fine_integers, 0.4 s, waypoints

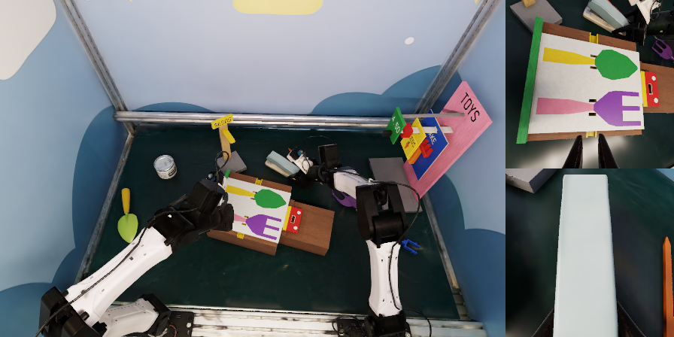R 523 -98 14, 41 64 -65, 84 -54 0, 44. L 267 113 194, 53 -35 -77, -20 -94 29, 16. Camera -100 17 963, 56 4 -83, 4 -100 -1
52251,-9813,1368,-22201,-12171,-10262,4359,26725,11302,19430,26709,-1529,8298,1633

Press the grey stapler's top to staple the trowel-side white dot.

48042,-11739,8676,-21795,-12894,-9484,3126,29408,-604,19342,25913,7421,4627,1036
